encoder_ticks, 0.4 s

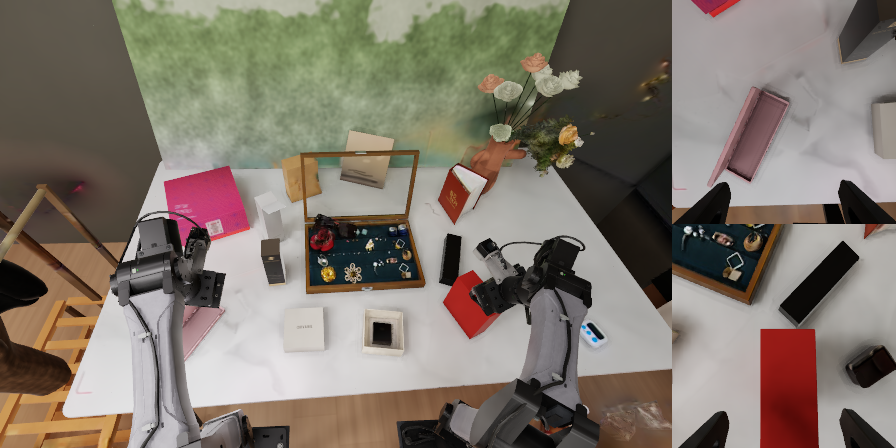R joints -35 75 69 -60 -20 -56, 281 -346 192, 51 9 -86, 39 -91 14, 76. L joints 17 73 83 -76 3 22, 262 305 252, 40 8 -91, -7 -99 -12, 76. Camera -71 43 879, 63 -4 -78, -4 -100 2
1652,2904,2836,1362,1815,1415,76,2237,2875,2998,1182,2079,2298,76

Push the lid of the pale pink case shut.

1652,2904,2836,1362,1815,1415,77,2345,2835,2625,1617,1958,2689,56
